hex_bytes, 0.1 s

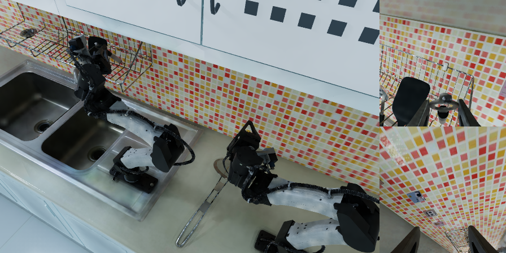R 180 697 617, 24 -4 97, -29 95 11, 59. L -304 542 842, 10 -23 97, 96 -25 -16, 35. Camera 994, 0 74 67, 100 0 0

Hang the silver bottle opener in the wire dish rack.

8008008008008008005C88008237ED80380E81AFFF
